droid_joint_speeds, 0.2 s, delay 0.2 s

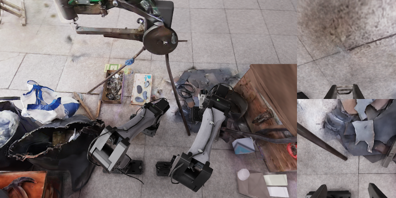R joints -27 73 72 -78 -4 -25, 219 -224 193, 20 0 -98, -2 -100 0, 59. L joints -37 82 52 -60 1 -105, 183 3 70, -1 1 -100, 93 -37 -1, 24. Camera -96 10 965, 46 1 -89, 5 -100 1

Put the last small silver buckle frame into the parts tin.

[0.00, 0.00, 0.00, 0.00, 0.00, 0.00, 0.36, 0.44, -0.05, 0.00, 0.12, -0.20, 0.44, 1.00]
